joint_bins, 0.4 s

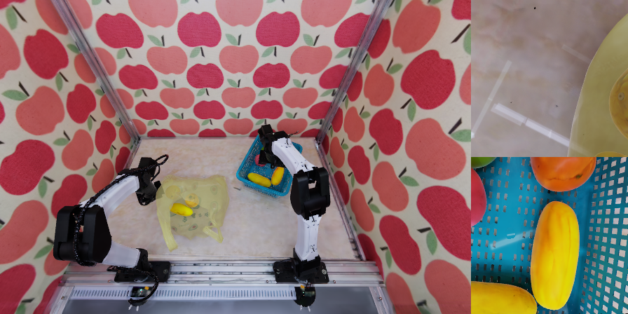R joints 15 115 102 -64 19 30, 434 -244 147, 28 -27 -92, -32 -93 18, 93. L joints -2 84 55 -50 -6 -31, 282 313 90, 18 11 -98, 49 -87 -1, 28. Camera -129 -59 879, 64 1 -77, 0 -100 -1

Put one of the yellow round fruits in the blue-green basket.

154 113 114 139 125 124 255 158 113 139 124 130 173 77
